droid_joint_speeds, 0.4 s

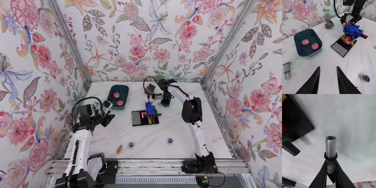R joints 22 142 129 -81 4 -47, 434 -141 55, -4 -9 -99, 93 -37 0, 16. L joints 14 55 40 -34 41 37, 271 258 189, 65 -51 -56, -62 -78 -2, 41. Camera -124 71 882, 63 -1 -77, 0 -100 1

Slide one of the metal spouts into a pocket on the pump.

[0.02, -0.75, -0.59, 0.22, 0.21, 0.07, 1.00, 0.00, 0.00, 0.00, 0.00, 0.00, 0.00, 0.55]
